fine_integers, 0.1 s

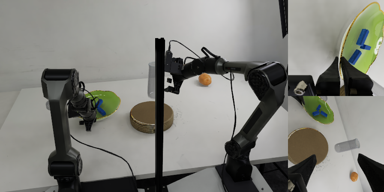R 347 -118 236, 74 38 -56, 66 -26 70, 99. L 396 231 30, 63 -10 -77, 76 -11 64, 5. Camera -665 126 747, 86 -12 -50, -15 -99 -2
34710,-11812,23604,19020,17361,13210,9949,39589,23060,2961,19294,16645,5927,529

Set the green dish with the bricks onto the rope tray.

38424,-11639,23646,21010,15474,13977,9969,39657,22952,4754,19186,16551,6012,0
